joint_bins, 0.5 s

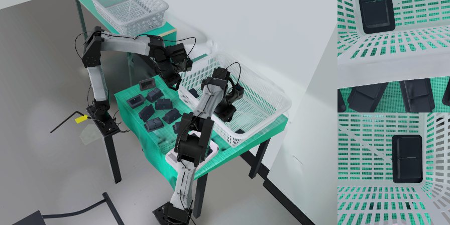R joints 36 110 100 -60 16 28, 385 -86 176, 43 -2 -90, 8 -100 6, 46. L joints -25 90 77 -61 -8 -20, 315 187 170, 31 0 -95, -7 -100 -2, 47. Camera -263 -656 1124, 37 56 -74, 84 -55 0

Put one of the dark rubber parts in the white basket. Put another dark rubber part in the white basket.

156 104 108 115 135 155 129 96 87 82 132 118 105 130
